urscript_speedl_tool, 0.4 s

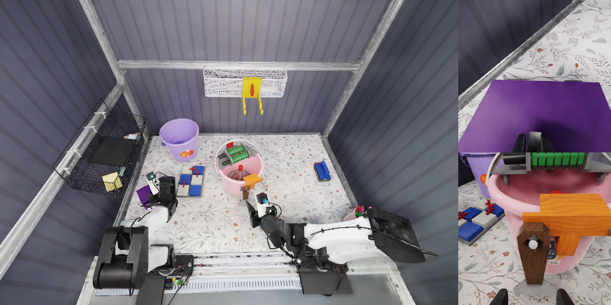R 100 722 342, -41 28 87, 90 0 43, 39. L -338 782 424, -63 52 58, 72 11 68, 13. Camera 878, 1 76 64, 100 -1 0

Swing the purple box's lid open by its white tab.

speedl(in_tool([0.000, 0.000, 0.000, 0.00, 0.00, 0.00]), a=5) # right
rq_move(151) # right
speedl(in_tool([0.054, 0.005, 0.029, 0.00, 0.11, -0.03]), a=5) # left
rq_move(223) # left
